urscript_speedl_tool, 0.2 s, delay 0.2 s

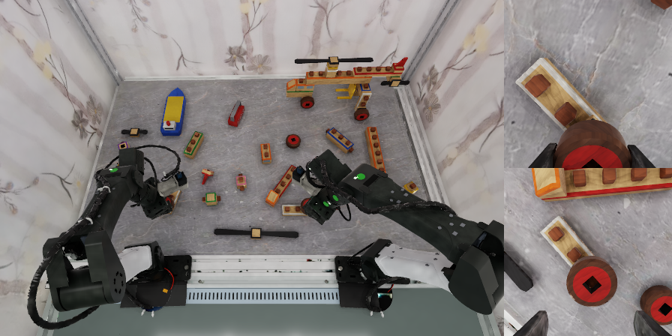R 166 787 293, -20 97 16, 64 0 77, 69. L -287 830 316, 19 97 13, 52 2 -85, 51. Camera 879, -2 88 47, 100 2 0

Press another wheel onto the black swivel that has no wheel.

speedl(in_tool([0.000, 0.000, 0.000, 0.00, 0.00, 0.00]), a=5) # right
rq_move(70) # right
speedl(in_tool([-0.002, -0.002, 0.000, 0.00, 0.00, 0.00]), a=5) # left
rq_move(228) # left
